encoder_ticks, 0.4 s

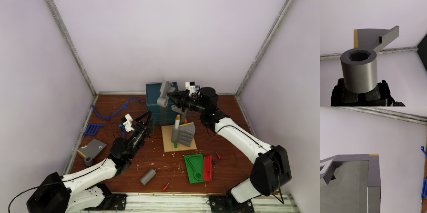R joints 25 90 73 10 -32 76, 405 -4 346, 52 85 -9, 11 -17 -98, 6. L joints -44 65 28 56 -11 -89, 293 85 323, 82 -48 30, -23 19 95, 63. Camera -110 35 874, 64 1 -77, 2 -100 0
2337,3066,2879,2164,1679,2908,6,1552,2783,2363,2682,1919,1037,63

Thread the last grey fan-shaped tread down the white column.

2338,3056,2884,2177,1679,2912,0,1552,2783,2363,2682,1919,1037,64
